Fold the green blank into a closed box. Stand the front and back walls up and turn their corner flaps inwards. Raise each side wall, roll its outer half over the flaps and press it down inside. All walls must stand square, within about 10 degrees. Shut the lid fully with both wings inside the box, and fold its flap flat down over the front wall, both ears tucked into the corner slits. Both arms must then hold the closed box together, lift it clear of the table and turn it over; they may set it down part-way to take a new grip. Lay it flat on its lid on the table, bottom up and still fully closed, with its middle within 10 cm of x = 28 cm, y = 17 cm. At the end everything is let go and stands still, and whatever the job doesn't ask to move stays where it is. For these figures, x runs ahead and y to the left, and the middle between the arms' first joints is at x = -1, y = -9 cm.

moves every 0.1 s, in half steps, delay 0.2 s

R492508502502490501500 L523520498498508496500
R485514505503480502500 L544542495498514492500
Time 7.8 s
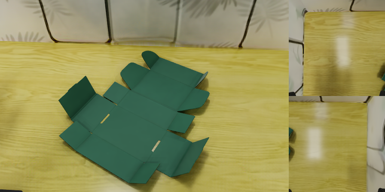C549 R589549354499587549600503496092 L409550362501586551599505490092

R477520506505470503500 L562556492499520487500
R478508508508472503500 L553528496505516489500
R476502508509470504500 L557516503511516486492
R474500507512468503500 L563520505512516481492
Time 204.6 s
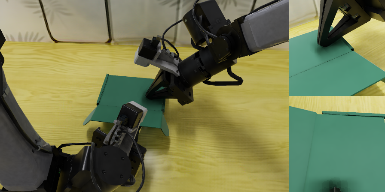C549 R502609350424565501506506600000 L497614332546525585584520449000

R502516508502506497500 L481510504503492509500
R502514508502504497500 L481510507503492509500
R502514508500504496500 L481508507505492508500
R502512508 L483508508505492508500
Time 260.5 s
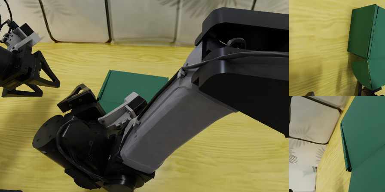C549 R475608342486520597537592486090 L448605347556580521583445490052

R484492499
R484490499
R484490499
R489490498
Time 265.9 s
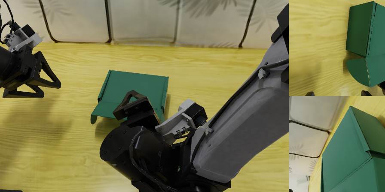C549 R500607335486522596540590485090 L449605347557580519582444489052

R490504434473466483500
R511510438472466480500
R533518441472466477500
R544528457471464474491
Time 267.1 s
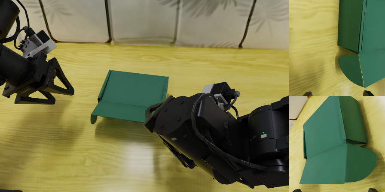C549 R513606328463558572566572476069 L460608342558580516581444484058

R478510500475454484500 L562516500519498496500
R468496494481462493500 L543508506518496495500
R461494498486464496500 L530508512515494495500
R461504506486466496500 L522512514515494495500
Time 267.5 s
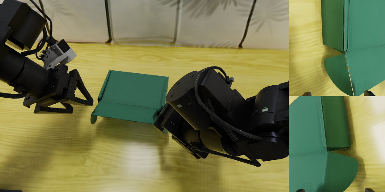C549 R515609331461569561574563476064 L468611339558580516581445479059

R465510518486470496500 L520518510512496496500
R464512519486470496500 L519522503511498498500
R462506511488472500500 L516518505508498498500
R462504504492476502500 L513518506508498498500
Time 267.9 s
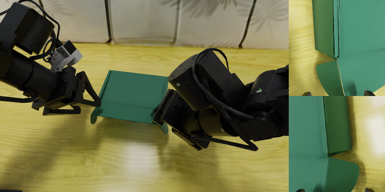C549 R514612335459575552579558479064 L471612340559578520581445479059

R462504500495480504500 L510522506508498498500
R463508498497484505500 L508526505508500498500
R463508502498488506500 L508526503507500500500
R463508505500488507500 L508524505508500498500
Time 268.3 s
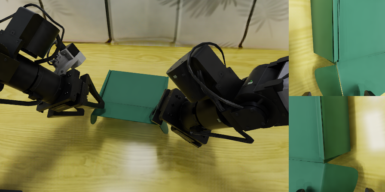C549 R514614335459577548581555481064 L471614341559578520581445480059

R463508505501490510500 L509524504508500498500
R465502503501490510500 L507520504508500498500
R468502501501490510500 L506512502508500498500
R472502499500490507500 L505506503508500498500
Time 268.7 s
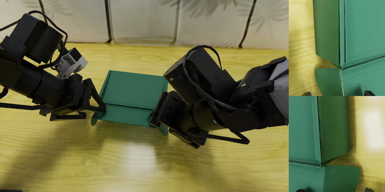C549 R512615335458577548581556481064 L472617341558579521581445480059

R475504498498490506500 L503508502507500497500
R476506497498490506500 L504508500507500497500
R476506497497490505500 L503508499507500497500
R481502497500492504500 L503506499
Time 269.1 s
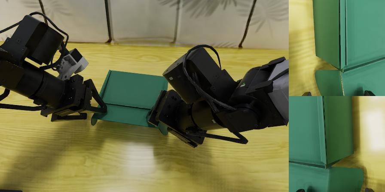C549 R511615336457576548580557482064 L472618341559578521581445479059

R485498497500494504500 L504498505
R488494500 L504496505
R493496500 L502496504
hold
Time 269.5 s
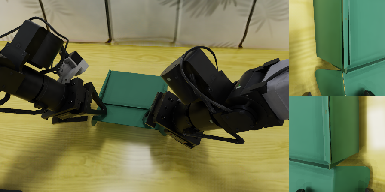C549 R509616335454576546580558484064 L472618341559577523580445478059

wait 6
R507486497 L491486499
R513472494 L483472501
R518466483507508504500 L466462504
R519460474513516509500 L454456509
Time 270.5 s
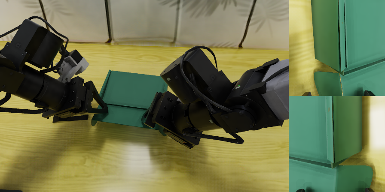C549 R510616335454576546580558484064 L472617341559577524580445478059

R525468469519526512500 L450450511
R537486464517532511500 L452448505498510499500
R534492472522542514506 L453448499497512498500
R521484482528548520506 L454450494497514498500
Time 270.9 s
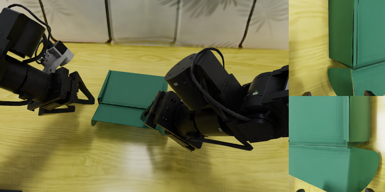C549 R510610329451570552576563486064 L463612345557577528582446482059

R513478487531554525507 L474462488495514497500
R513476494535558527500 L494472484495514497500
R506484509533558526509 L506480480496514495500
R499488521531556525507 L509478487497510493500
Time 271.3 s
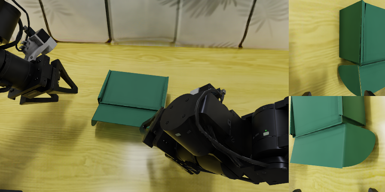C549 R508609321456557569567572483075 L457609346556578526583447481059

R488482530530552527509 L510476492500510493500
R471468527532548532506 L509476494500508493500
R451462532532544532509 L507478497499506494500
R440468538529540528507 L504486498
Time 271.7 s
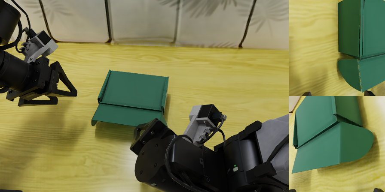C549 R504611322467546583559578480087 L457607345558578523581446478059

R451472540525534523500 L501494498
R467474555525532521500
R480478572526532519500
R492482564522528514500
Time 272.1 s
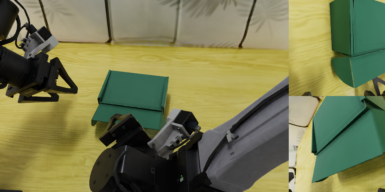C549 R493610326474534590547586481091 L458606344560577522580444478059

R504482557520524510500
R509478549518520509500
R510480554519520507500
R512486555517522506500
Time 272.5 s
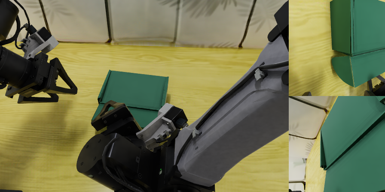C549 R491609333479527594540590483091 L458606344560577522580444478059

R512480541514518504500
R513470525511512502500
R514466516508510498500
R516466513507510497500
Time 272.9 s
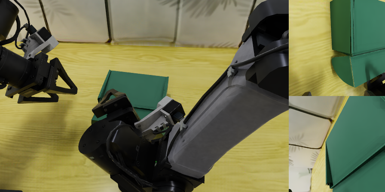C549 R491608339484522596537592485092 L458606344560577522580444478059

R516460513506510499500
R517454511506510499500
R520452510506508499500
R521454511505508496500
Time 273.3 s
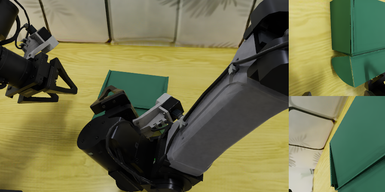C549 R490606340484521596536592486092 L458606344560577522580444478059

R521456511505508496500
R521458511503508495500
R520466510503508495500
R518472509503508495500
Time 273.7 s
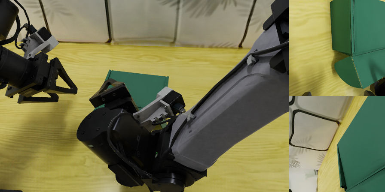C549 R490602340484521597535593486092 L458606344560577522580444478059

R516492508503508495500
R516506508503508495500
R515516510505508496500
R515524510505508496500
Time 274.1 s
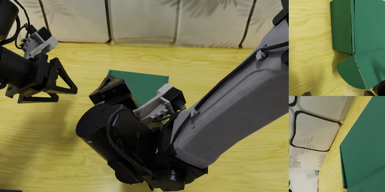C549 R490601340484521597536592486092 L458606344560577522580444478059

R517526511503508495500
R519516515503508495500
R520510520503508495500
R519508522503508495500
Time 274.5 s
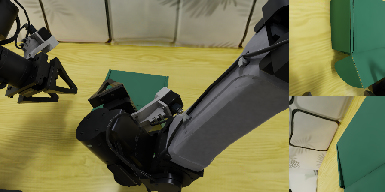C549 R490604341484520597535593487092 L458606344560577522580444478059

R519510519502506494500
R516510515502504494500
R514510511500504493500
R514510511500502493500
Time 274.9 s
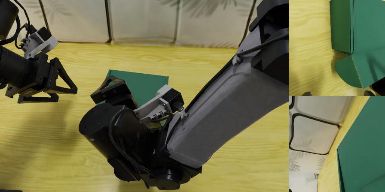C549 R490604344486519597534593487092 L458606344560577522580444478059

R515512510500502493500
R514512511499502494500
R513512509499502494500
R515512507500502493500
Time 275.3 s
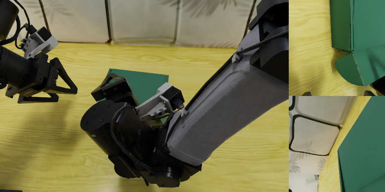C549 R491603345486518597534593487092 L458606344560577522580444478059

R514512504500502493500
R514512504500502493500
R514514504499502494500
R514514504499502494500
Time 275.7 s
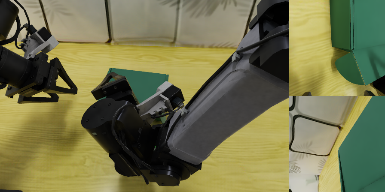C549 R491603345486518597534593487092 L458606344560577522580444478059

R513514501499502494500
R512512500499502494500
R508510498
R506506499
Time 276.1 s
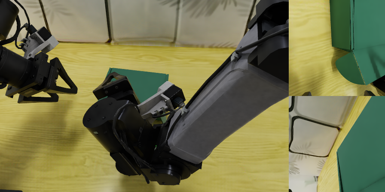C549 R492604346487519597535593487092 L458606344560577522580444478059

R506504499
R504504500
R504502500
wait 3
L510500528494500501490
L522500555489500502490
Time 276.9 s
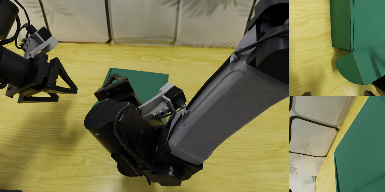C549 R492605346487519597536592487092 L458606344560577522580444478059

L525498564489500502494
L529500566487500501490
L530496564487500501490
L529498559484500502495
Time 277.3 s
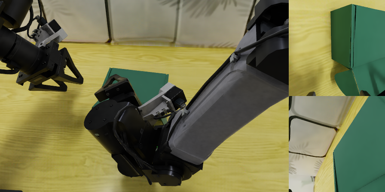C549 R492605346487520597537592486092 L462606357558579518581444481043

L540504545481500504486
L553510529475502505486
L560514522472502506493
R501498498 L562518518470502507485
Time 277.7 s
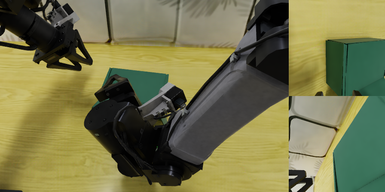C549 R492605346487520597537592486092 L469604370558580515581444483027

R499496497 L557520518467498507485
R499496497 L556520517466498509493
R498494496 L560530510466498509488
R498492496 L562538500465500511488
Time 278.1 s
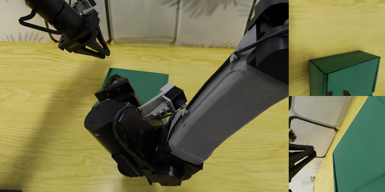C549 R493605346488520597537592486092 L480605379558581509581443488007

R498490496 L560542488464500512500
R495490497 L549540484466500512500
R495486497 L532542473472500510500
R495484497 L520544465477498509500
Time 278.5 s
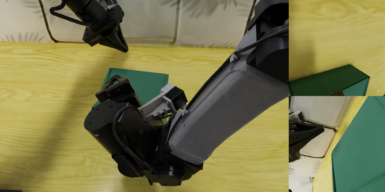C549 R493606345488520597538591486092 L491608385557582502582444492000

R495482497 L512542463480500509500
R495480497 L513542465483500508500
R492480497 L511542469484500506500
R492478497503500507500 L511542472487500506500
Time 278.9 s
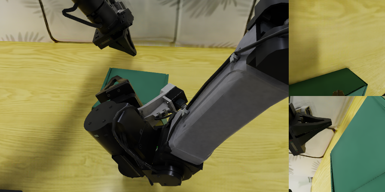C549 R493606345488520597539591486092 L493611383556583499583444495000

R492476497503500507500 L512540474490502505500
R492476497503500507500 L512540474490502505500
R492476497503498507500 L507540474490502505500
R493476500501498506500 L505538474490502505500
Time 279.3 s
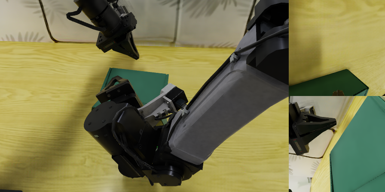C549 R493606345489520597539591486092 L495613383556583498583444496000

R493478500 L504536472491502506500
R496486500 L502536471488502507500
R494494498 L501538469488502507500
R494498501 L498538470488502507500
